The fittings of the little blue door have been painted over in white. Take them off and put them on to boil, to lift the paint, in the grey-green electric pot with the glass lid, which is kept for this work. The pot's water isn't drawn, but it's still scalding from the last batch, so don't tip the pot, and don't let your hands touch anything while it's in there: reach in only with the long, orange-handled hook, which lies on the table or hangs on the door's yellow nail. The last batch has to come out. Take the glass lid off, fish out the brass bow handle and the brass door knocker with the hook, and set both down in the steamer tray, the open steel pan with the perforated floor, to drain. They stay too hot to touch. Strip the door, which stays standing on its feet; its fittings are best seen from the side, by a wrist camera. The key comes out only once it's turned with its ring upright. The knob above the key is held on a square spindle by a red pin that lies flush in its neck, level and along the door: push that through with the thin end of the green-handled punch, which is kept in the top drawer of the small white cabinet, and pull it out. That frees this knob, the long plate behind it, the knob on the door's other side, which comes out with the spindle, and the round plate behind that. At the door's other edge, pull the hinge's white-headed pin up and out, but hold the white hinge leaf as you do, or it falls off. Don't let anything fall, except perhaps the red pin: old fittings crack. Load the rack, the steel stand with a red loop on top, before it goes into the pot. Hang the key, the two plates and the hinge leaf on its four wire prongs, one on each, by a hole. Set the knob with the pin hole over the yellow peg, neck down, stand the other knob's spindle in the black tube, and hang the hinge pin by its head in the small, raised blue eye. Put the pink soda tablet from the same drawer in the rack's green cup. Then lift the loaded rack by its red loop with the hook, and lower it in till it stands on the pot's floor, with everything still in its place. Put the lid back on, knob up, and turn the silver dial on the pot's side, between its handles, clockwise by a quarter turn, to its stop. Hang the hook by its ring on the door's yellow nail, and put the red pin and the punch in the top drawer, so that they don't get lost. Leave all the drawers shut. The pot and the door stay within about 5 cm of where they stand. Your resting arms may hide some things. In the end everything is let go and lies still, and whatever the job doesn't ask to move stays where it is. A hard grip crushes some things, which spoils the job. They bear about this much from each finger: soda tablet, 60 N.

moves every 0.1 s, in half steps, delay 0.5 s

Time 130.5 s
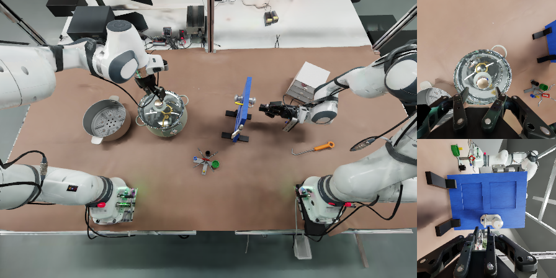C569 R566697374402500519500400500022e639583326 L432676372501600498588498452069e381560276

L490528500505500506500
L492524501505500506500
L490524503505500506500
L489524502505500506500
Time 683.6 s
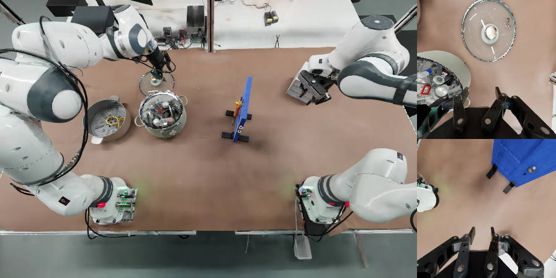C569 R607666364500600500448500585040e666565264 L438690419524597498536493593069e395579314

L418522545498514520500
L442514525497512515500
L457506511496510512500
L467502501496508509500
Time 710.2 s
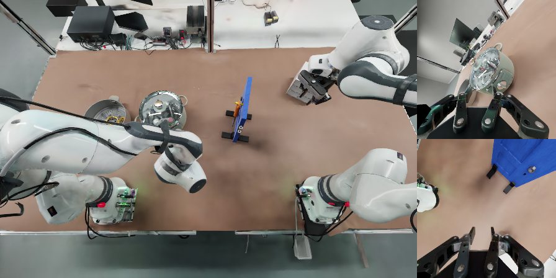C569 R607666364500600500448500585040e666565264 L447689333454546576566575495053e402566276

L530568507508524547500
L530562507508524543500
L529550508507520535500
L527540507504516528500
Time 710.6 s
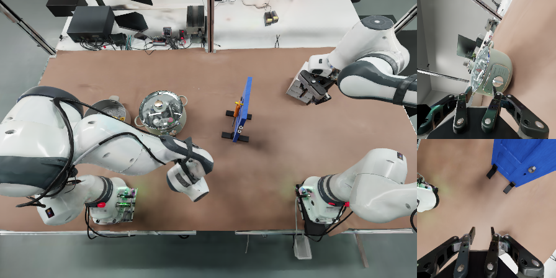C569 R607666364500600500448500585040e666565264 L447698332453530583545589494053e418576283

L526526509503512517500
L525514510503510510500
L525508510501508506500
L523504512500508503500
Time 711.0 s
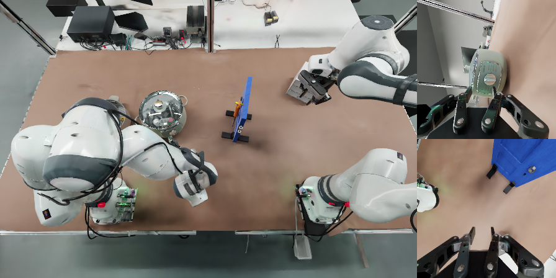C569 R607666364500600500448500585040e666565264 L448707331456516589522597494053e431588285

L522506511500508503500
L520506510500508503500
L519506508500508503500
L519506508500508503500
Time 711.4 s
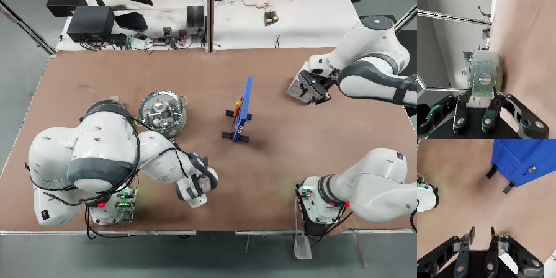C569 R607666364500600500448500585040e666565264 L449710331458511590514599495053e436594285

L519506508500508503500
L519506508500508503500
L519506508500508503500
L515506506500508503500
L509506504
L506506502
L503504502
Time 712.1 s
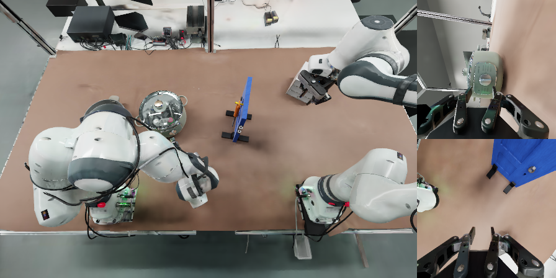C569 R607666364500600500448500585040e666565264 L449710331458511590514599495053e436594285

L503502502
hold
hold
hold
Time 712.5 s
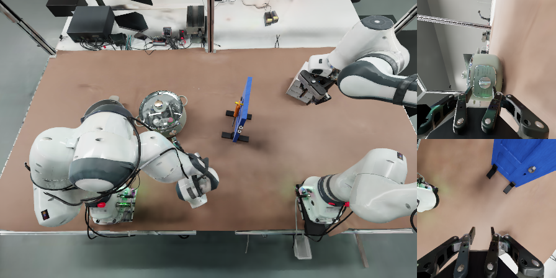C569 R607666364500600500448500585040e666565264 L451711332460510591513599495053e436594285

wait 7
L494504508
L490506517
L484510528
L478512534
L481514526
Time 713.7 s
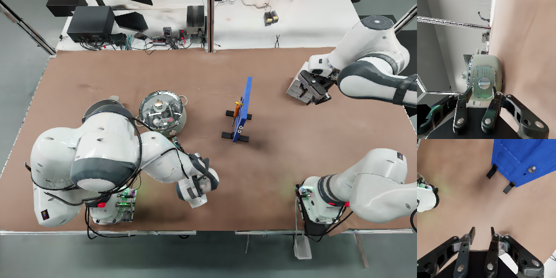C569 R607666364500600500448500585040e666565264 L452711332461510592513599495053e437595286

L480514525
L479512522494498498500
L480512520494498498500
L480510520494500498500
L480510520494500498500
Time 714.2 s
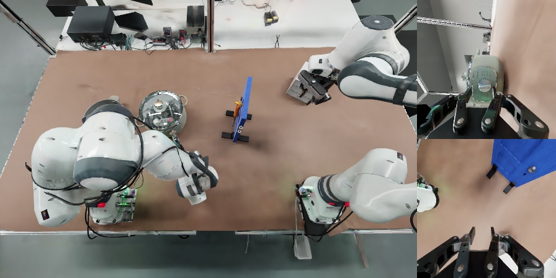C569 R607666364500600500448500585040e666565264 L451711336461507592512599497053e437596286

L481510516494500498500
L479510515494500498500
L479510515494500498500
L482508512494500498500
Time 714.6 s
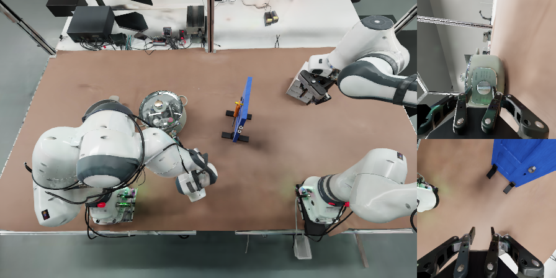C569 R607666364500600500448500585040e666565264 L450712339461507592511599497053e437596288

L484508508492500497500
L486506502494500495500
L487506501494500495500
L487504501495500496500
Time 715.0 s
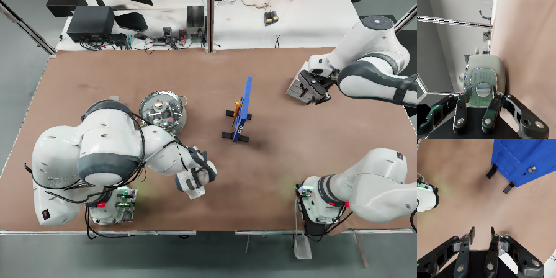C569 R607666364500600500448500585040e666565264 L449712342461507592511599497053e437596289

L487504501495500496500
L487504501495500496500
L487504501495500496500
L487504501495500496500
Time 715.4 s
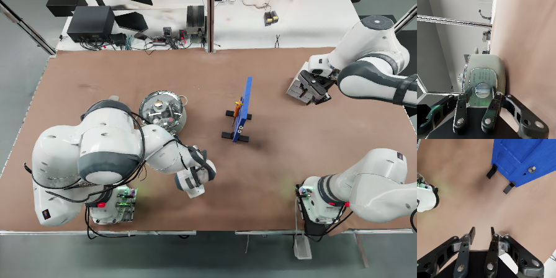C569 R607666364500600500448500585040e666565264 L448713343461507592511599497053e436596289

L489502502
L492498501
L494496501
L498494499
L501494496
L502496497
L501498496
hold
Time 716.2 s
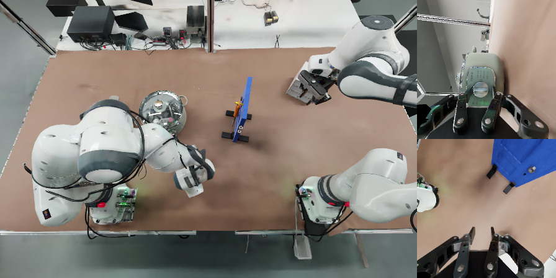C569 R607666364500600500448500585040e666565264 L447714343460509591511599495053e436596290

hold
hold
hold
hold
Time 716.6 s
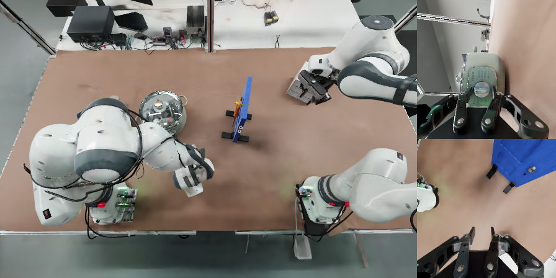C569 R607666364500600500448500585040e666565264 L446713343461510591512599495053e435595290

hold
hold
hold
hold
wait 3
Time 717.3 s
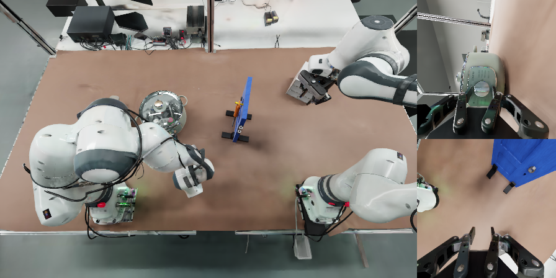C569 R607666364500600500448500585040e666565264 L446713343461510592513599495053e435595290

hold
L500500500500500500460
L500500500500500500460
L500500500500500500460
L500504500499500502460
L500504500499500502460
L500502500499500502460
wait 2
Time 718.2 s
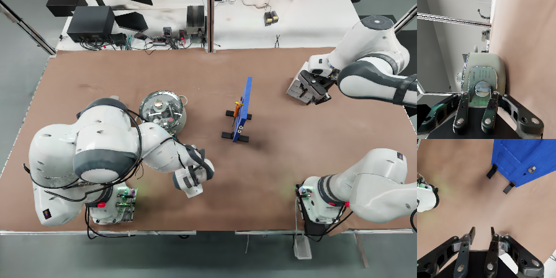C569 R607666364500600500448500585040e666565264 L446713343461509592513599495041e435595290

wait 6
L500502500496502505490
L502504501494504508490
L502504501490508517490
L500504503485510524490
L502504504481516533490
L502504504477518538490
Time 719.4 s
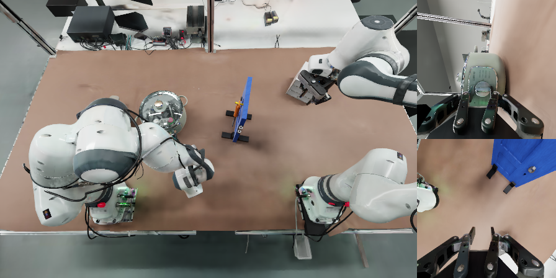C569 R607666364500600500448500585040e666565264 L446713343461509592512599495041e435594290

L502504504475520541490
L504506505473520540490
L504506505472520542490
L504506505471520540490
